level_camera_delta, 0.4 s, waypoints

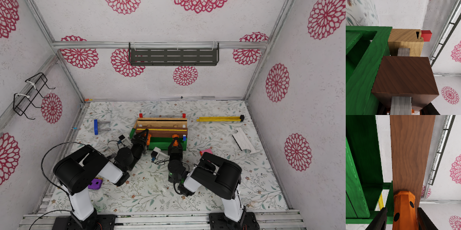R 8 745 445, 4 0 100, -3 -100 1, 43. L -138 737 488, 38 1 92, 0 -100 1, 44. Camera 881, -1 77 64, 100 1 0

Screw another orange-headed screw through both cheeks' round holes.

R501497498501499499501 L500500500500500500495
